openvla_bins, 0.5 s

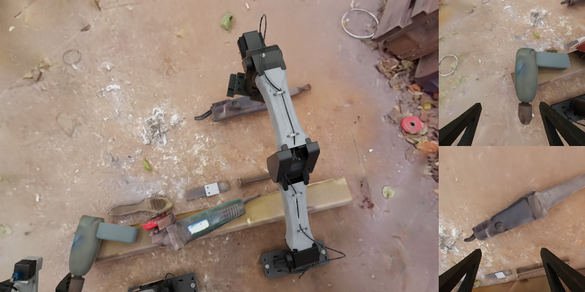R 92 -156 895, -5 17 98, 98 18 2, 91. L -398 304 662, -4 -37 93, 99 12 8, 91. Camera 949, 0 -32 -95

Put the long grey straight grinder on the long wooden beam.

129 126 143 129 132 145 254 128 128 128 128 128 128 255
